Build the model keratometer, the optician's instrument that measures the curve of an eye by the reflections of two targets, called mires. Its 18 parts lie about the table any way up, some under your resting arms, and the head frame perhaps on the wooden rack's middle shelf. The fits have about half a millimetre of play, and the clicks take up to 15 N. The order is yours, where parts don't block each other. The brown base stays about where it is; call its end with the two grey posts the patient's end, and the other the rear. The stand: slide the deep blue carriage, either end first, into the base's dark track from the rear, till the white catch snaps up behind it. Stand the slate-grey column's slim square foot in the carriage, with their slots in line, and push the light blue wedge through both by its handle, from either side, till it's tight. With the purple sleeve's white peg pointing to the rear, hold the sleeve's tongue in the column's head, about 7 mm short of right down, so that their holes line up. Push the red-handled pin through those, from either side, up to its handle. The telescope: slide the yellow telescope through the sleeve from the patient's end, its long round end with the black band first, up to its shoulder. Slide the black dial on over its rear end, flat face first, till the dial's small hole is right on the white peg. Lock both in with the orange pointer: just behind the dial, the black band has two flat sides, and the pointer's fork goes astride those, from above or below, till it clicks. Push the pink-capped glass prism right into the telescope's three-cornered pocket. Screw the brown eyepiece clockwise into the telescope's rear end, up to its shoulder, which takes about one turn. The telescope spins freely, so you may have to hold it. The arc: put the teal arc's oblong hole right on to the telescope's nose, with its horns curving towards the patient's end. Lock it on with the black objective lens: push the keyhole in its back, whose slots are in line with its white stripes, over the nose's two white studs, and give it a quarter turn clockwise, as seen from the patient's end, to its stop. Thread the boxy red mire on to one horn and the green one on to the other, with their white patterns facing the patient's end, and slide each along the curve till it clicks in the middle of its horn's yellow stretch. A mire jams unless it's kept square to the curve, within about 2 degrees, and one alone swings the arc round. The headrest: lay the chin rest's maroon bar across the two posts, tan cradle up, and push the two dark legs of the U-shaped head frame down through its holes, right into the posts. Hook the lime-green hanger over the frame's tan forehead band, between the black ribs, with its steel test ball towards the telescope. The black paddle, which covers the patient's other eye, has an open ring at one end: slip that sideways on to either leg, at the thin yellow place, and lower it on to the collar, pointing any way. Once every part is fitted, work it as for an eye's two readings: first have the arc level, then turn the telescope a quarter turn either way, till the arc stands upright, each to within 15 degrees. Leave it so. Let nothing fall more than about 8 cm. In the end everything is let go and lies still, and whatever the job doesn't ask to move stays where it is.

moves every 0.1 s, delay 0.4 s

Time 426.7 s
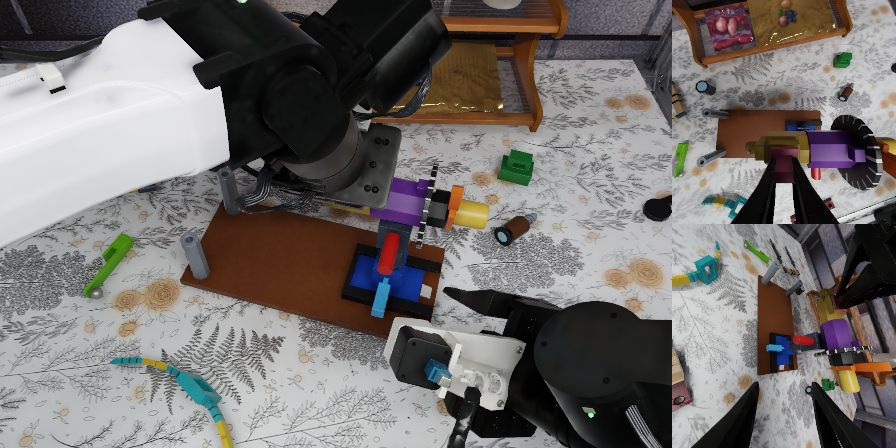C553 R523607302452554569530436571055 L503597334516585550596498473018

L503497502
L503497502
L501488497
L499479491
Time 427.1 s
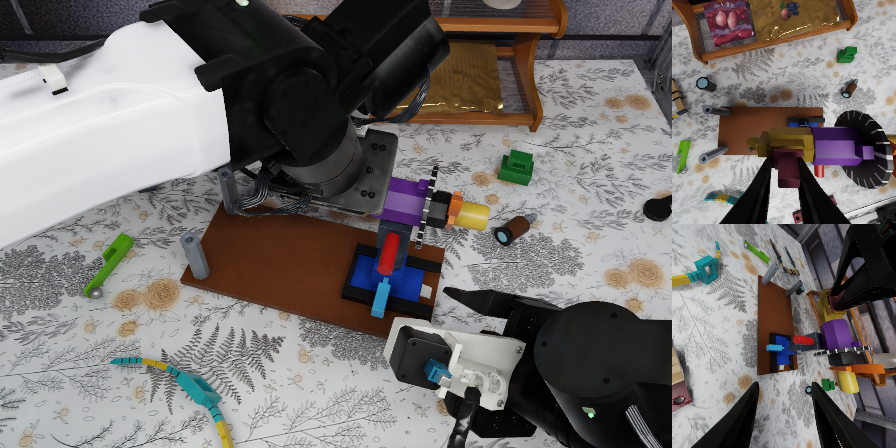C553 R523607302452554569530436571055 L502598334514587548596499473028

L497467484500501498500
L495455478
L496457479500501497500
L502460481498504490540
L508463484495507485540
L516458489495510478528
L522451494497512474508
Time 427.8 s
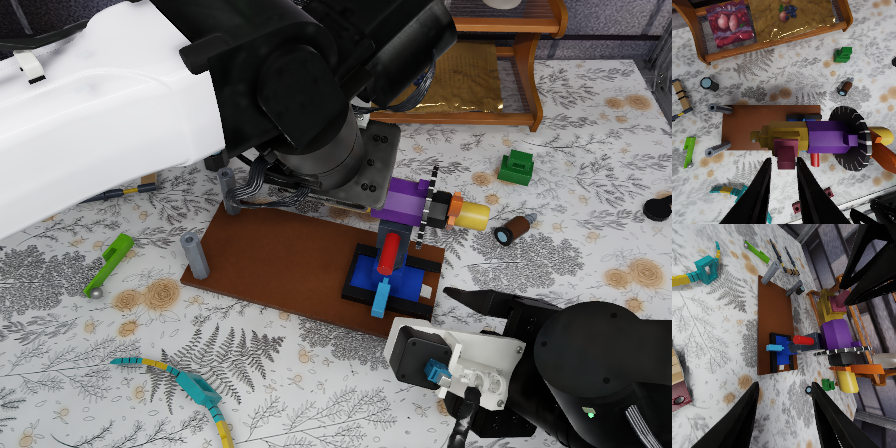C553 R523607302452554569530436571055 L502593331515587548596499472028

L523445498501514472500
L526440499504515470500
L526434500507516469500
L525429501509516469500
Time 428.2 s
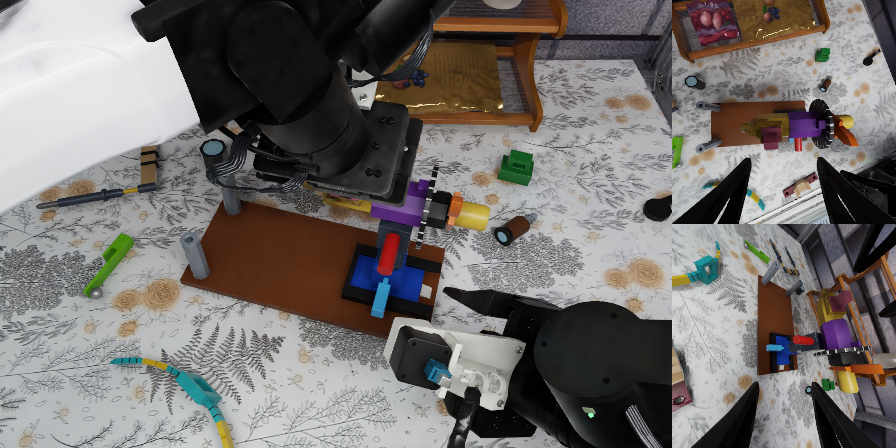C553 R523607302452554569530436571055 L505587328526587541594487467072

R502495505495506502500 L523425501511517469500
R503491510490511504500 L520422501513518469500
R504482513486515508500 L517421499515518470500
R505477515484518511500 L514419497517518471500
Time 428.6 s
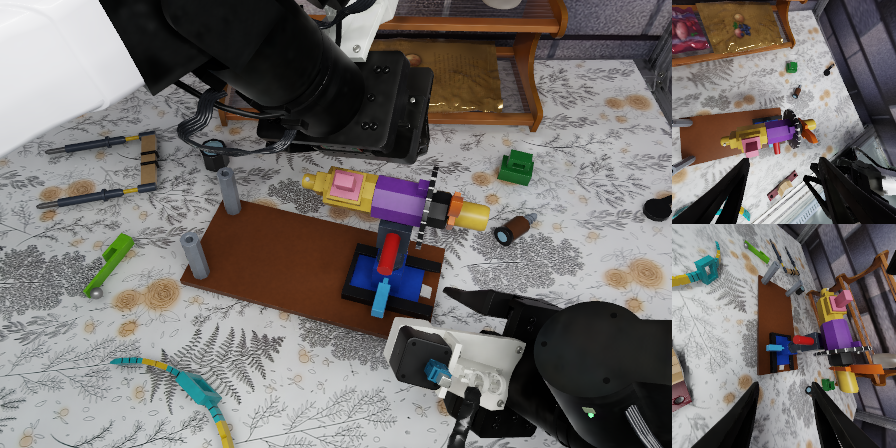C553 R523607302452554569530436571055 L510579329546581536586469460074

R506477513483518512500 L512418495520519472500
R508479510482518511500 L509417494522519472500
R509481509482519511500 L505418493523519473500
R510482508482519511500 L503420491525519474500
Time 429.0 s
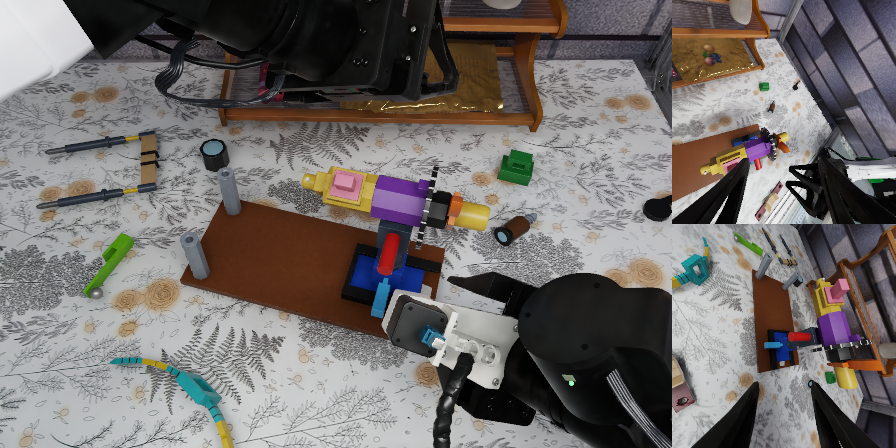C553 R524605305458560569538443573055 L515565333570564533569451446074

R511483508482520510500 L501426490526519476500
R512482507483520510500 L500431489527519477500
R513482507483520510500 L497440488527519479500
R515483506484521510500 L496448488528519481500
